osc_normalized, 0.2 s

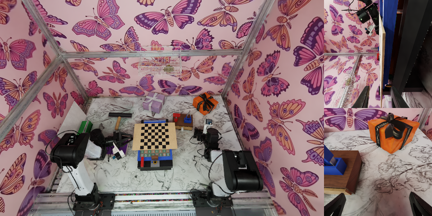R 377 -320 77, 89 -5 -45, -7 -100 -3, 92. L 304 136 119, 18 -98 -1, 1 1 -100, 32. Camera -93 -46 888, 63 -1 -78, -2 -100 -1

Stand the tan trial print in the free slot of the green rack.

[0.000, 0.000, 0.000, 0.000, 0.000, 0.000, -1.00, 0.000, -0.031, -0.002, -0.001, -0.003, 0.003, 0.33]
